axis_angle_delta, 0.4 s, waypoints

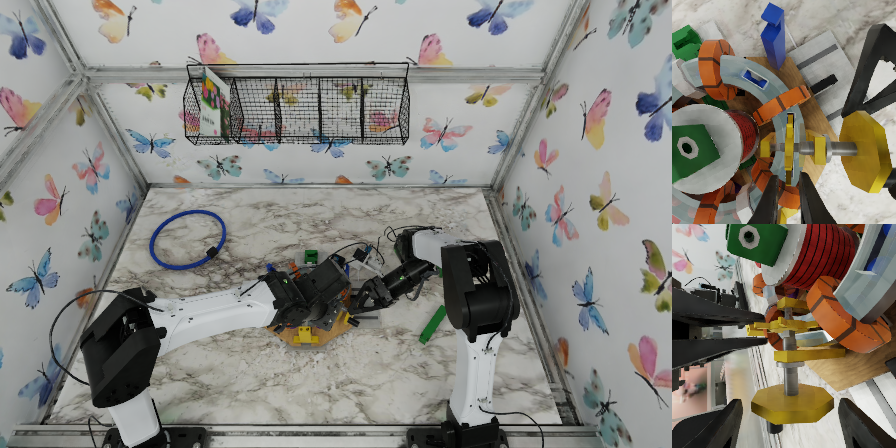R 268 -110 92, -36 81 -47, 45 -29 -85, 73. L 266 -34 106, 43 -23 -88, -50 -87 -2, 17. Camera -122 -60 883, 63 0 -78, 0 -100 0

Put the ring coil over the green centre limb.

right position: 1.2 -7.6 4.5; rotation: -0.80 -0.52 -0.29 20.0; gripper: 7.4
left position: 6.2 6.7 7.2; rotation: 0.39 0.77 -0.50 3.4; gripper: 3.7
